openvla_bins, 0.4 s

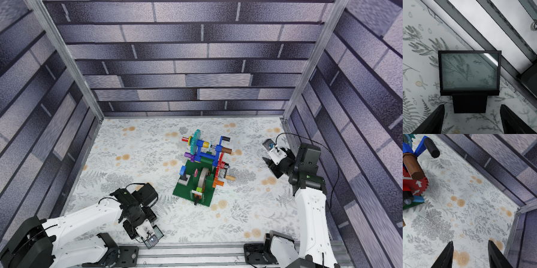R 273 88 781, -29 -25 93, 75 -66 5, 43. L -231 384 798, 9 71 70, -73 52 -44, 69. Camera 903, 0 -63 -78

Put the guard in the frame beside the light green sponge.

128 128 128 128 128 128 118 126 141 136 124 125 131 188
